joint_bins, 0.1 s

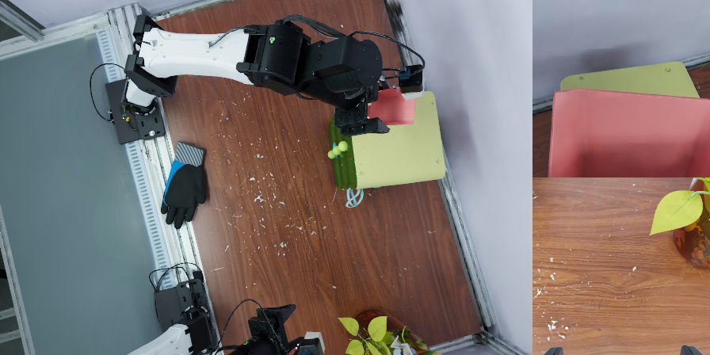R joints -1 50 58 -54 -1 -1, 254 -304 244, 70 1 -71, 0 -100 -1, 61. L joints -27 122 141 -55 -2 -6, 509 62 342, 75 -32 -58, -35 -93 7, 68. Camera 269 -38 915, 1 6 -100, 97 -25 -1

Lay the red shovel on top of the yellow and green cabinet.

128 128 128 128 128 128 179 128 134 128 136 129 130 186
